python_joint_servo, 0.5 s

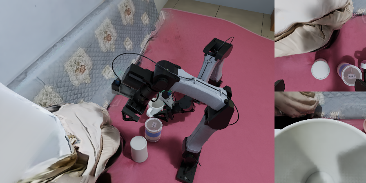R joints 73 103 36 33 52 35, 236 70 104, 90 25 -35, 23 -97 -10, 71. L joints 14 79 102 -86 6 11, 275 301 357, 46 1 -89, 2 -100 0, 92. Camera 31 801 1047, 27 -63 -73, -92 -40 0
right.servo_j([1.279, 1.804, 0.624, 0.571, 0.915, 0.615])
right.gripper.move(0.071)
left.servo_j([0.239, 1.374, 1.785, -1.509, 0.098, 0.194])
left.gripper.move(0.092)

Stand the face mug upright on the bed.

right.servo_j([1.283, 1.890, 0.586, 0.642, 0.951, 0.602])
right.gripper.move(0.031)
